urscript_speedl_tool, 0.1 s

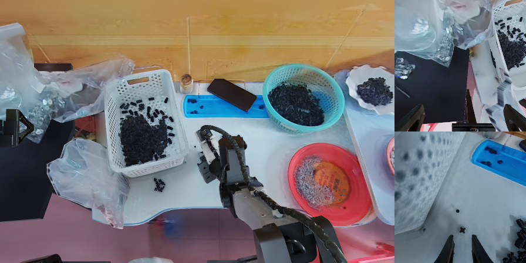R 23 697 282, -38 66 64, 85 -1 52, 24. L -374 431 230, -1 89 45, 100 1 -1, 93. Camera 728, 0 89 46, 100 0 0

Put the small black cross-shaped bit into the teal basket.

speedl(in_tool([0.007, -0.005, 0.029, -0.02, 0.08, -0.01]), a=5) # right
rq_move(190) # right
speedl(in_tool([0.000, 0.000, 0.000, 0.00, 0.00, 0.00]), a=5) # left
rq_move(0) # left
